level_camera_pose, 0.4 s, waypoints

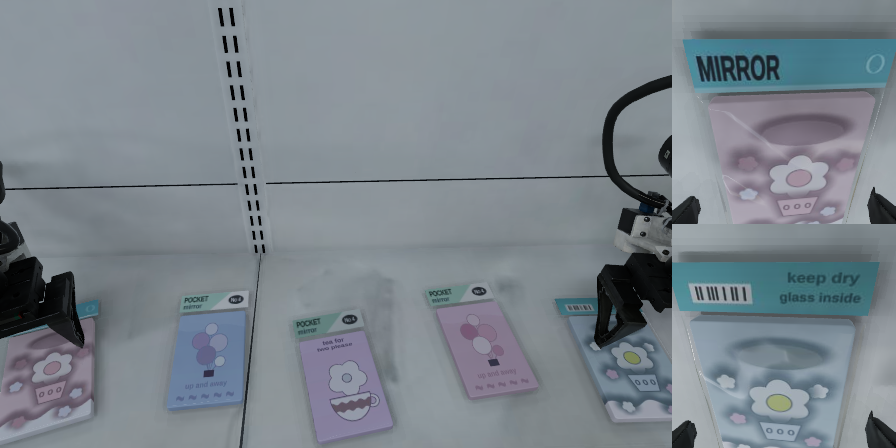R 324 429 296, -10 99 -2, 99 10 2, 92. L -312 430 278, 12 99 1, 93 -11 34, 92. Camera 470, 0 67 74, 100 0 0
R581607324490599498599510502092 L422607319512599501593489534092

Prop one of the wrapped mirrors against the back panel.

R580612323490599498599510503092 L423612319512599500594489533092
